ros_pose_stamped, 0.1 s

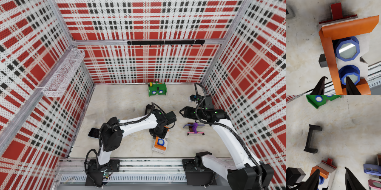R 275 -218 209, 51 35 -78, 2 -92 -40, 39. L 165 -48 111, 2 -7 -100, -47 -88 5, 36. Camera -122 51 885, 63 0 -77, 0 -100 0
right_pose: {position: {x: 0.2753, y: -0.2183, z: 0.2086}, orientation: {x: -0.944, y: 0.046, z: -0.261, w: 0.199}}
right_gripper: {position: 0.0393}
left_pose: {position: {x: 0.1653, y: -0.0483, z: 0.1110}, orientation: {x: 0.970, y: -0.242, z: 0.019, w: 0.033}}
left_gripper: {position: 0.0360}

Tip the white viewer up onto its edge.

right_pose: {position: {x: 0.2753, y: -0.2183, z: 0.2086}, orientation: {x: -0.944, y: 0.046, z: -0.260, w: 0.200}}
right_gripper: {position: 0.0389}
left_pose: {position: {x: 0.1733, y: -0.0421, z: 0.1220}, orientation: {x: 0.911, y: -0.383, z: 0.093, w: 0.122}}
left_gripper: {position: 0.0364}
